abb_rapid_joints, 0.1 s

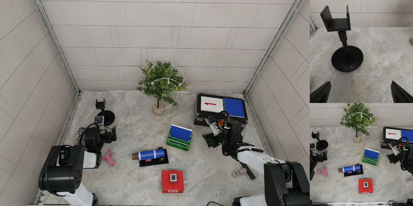R joints 5 82 34 7 -13 -21, 370 -241 98, 72 27 -64, -46 87 -15, 78. L joints 3 94 22 50 5 1, 397 307 92, 93 -5 -37, -4 -100 2, 96. Camera -129 54 922, 65 -1 -76, 0 -100 1
T_ROB_R: MoveAbsJ [4.5,81.7,34.2,7.2,-13.0,-21.4], vmax, fine, tool0;
T_ROB_R: g_MoveTo 77.8;
T_ROB_L: MoveAbsJ [3.4,93.7,22.0,50.0,4.7,0.6], vmax, fine, tool0;
T_ROB_L: g_MoveTo 95.6;

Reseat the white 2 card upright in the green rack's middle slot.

T_ROB_R: MoveAbsJ [4.6,82.9,45.9,-16.5,-26.4,-35.7], vmax, fine, tool0;
T_ROB_R: g_MoveTo 39.5;
